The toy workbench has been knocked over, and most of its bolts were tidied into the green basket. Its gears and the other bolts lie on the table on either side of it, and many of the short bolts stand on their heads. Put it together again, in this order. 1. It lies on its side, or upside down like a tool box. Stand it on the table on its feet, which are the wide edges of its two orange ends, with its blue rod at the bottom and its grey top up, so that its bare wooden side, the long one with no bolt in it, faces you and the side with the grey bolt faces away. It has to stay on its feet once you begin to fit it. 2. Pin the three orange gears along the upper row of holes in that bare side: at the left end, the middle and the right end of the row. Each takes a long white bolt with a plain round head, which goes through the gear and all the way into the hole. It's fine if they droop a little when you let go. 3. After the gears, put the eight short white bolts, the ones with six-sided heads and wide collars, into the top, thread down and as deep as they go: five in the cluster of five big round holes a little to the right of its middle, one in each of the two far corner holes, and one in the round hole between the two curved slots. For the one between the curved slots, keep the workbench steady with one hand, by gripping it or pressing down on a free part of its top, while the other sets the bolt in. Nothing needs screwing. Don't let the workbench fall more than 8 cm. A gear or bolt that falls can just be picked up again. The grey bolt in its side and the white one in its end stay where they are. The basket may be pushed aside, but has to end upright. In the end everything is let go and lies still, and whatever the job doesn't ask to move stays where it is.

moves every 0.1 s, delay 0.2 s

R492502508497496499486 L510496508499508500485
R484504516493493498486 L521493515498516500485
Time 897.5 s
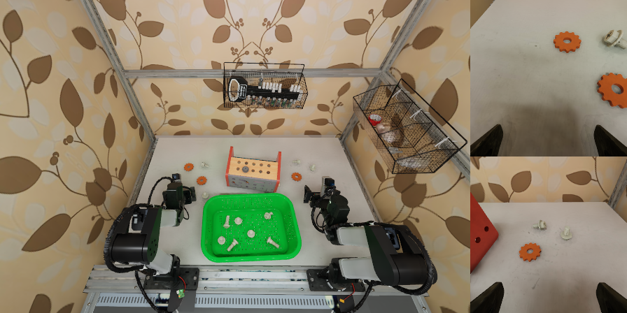C551 R594697365500529596600503499094 L436713370485560579598502517095

R478505523491490498492 L531488523497524501492
R473505526489487497500 L537484529498528501500
R473509523488487497500 L541487529498530501500
R473512521486487497500 L544492527497531500500
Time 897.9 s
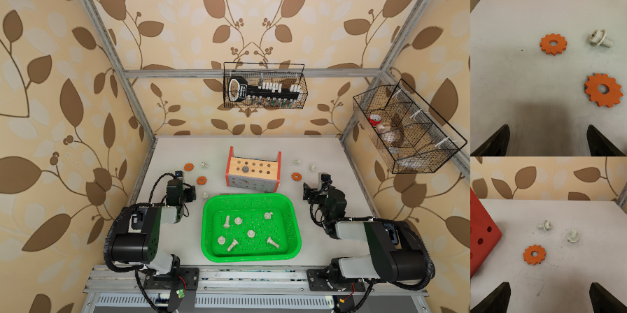C551 R590697370496534594600502504081 L440711374494561579600502506081

R479512513489490498500 L535496518497524500500
R481511511490490498500 L535495520498522500500
R481511511490490498500 L537494522499522500500
R481508514491490498500 L537493525499521500500
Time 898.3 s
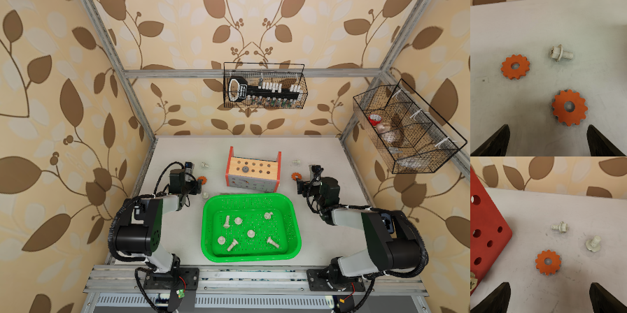C551 R584699377487543589599500514081 L450708382513563576598502481081

R479505515492490498500 L539492527500521499500
R480506513491490498500 L540493526501521499500
R480507512491491498500 L540494526501521498500
R484506508493492498500 L531495519501517499500
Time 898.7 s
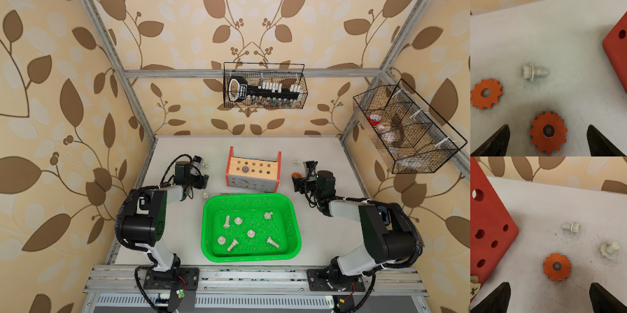C551 R580700382481550585598500522081 L460707390527564572593502464081

R486507506493493498500 L527495516501515499500
R488506505494494499500 L524494514501513499500
R488504506495494499500 L524494515501513498500
R488503505496494499500 L522495513501511498500
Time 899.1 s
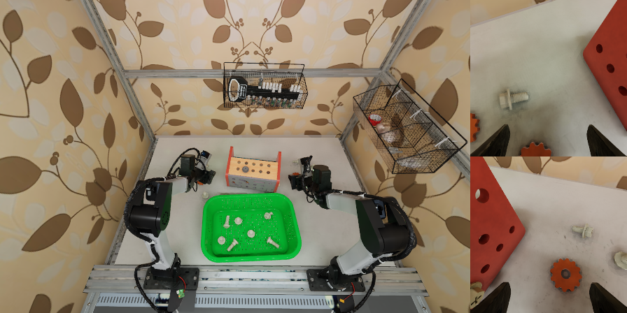C551 R576702385477556580596500527081 L468707396537564568587501451081

R489503504496495500500 L519496510500510499500
R490502504497495500500 L517496508500509499500
R491501504497496500500 L515495508501508499500
R491501504497496500500 L514495508501508499500
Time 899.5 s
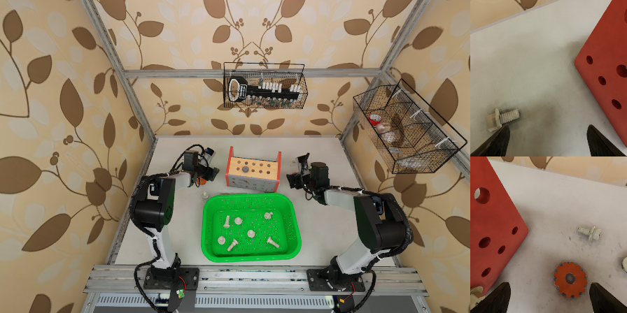C551 R574703387475559577595500530081 L473706400542564564583500445081

R491500504498496500500 L514496508501508498500
R491501504498496500500 L514496508501508498500
R492501502498496500500 L512496505501507498500
R492500502498496500500 L510496504501505499500
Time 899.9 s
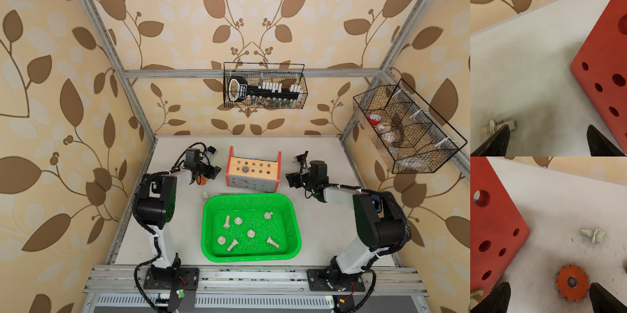C551 R573703388474560576595500532081 L475706402545564562581500441081

R493499502499497500500 L509495503501504499500
R494499502 L508495503502504499500
R494500501 L507495504502504499500
R494500501 L506495504502504499500
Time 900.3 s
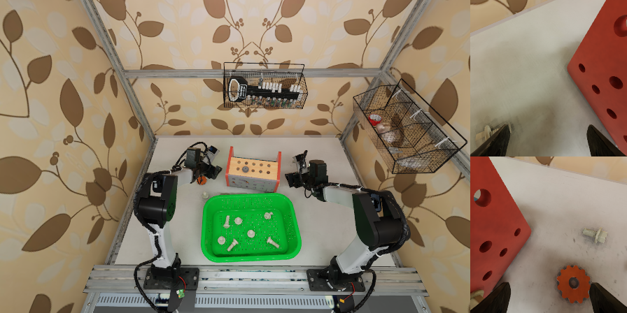C551 R573703388474561575594500533081 L476706402546564561580500440080

R495499501 L506496504501503499500
R497499501 L504497502
L503499500
L501501499
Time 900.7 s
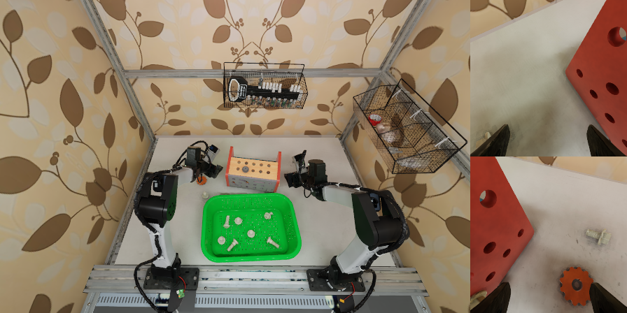C551 R572703388473561574594500534081 L478705403548563561578500438080

hold
hold
hold
hold
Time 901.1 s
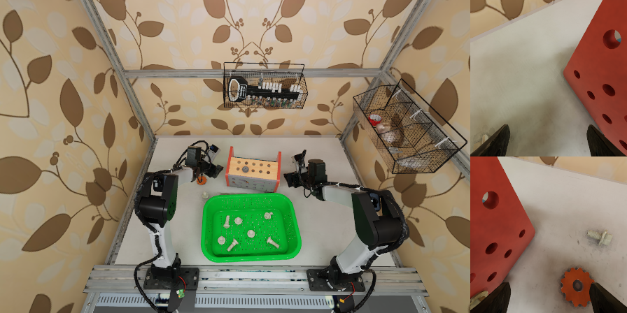C551 R571703388472561574594501535081 L478705403549563560578500437080

hold
R491503506 L510501503
R482507512 L521503506501500499500
R479508514 L523504508
R484506513 L518504508
R485494509503499504500 L516498504502500497500
R478485507505496507500 L523491499502504494500
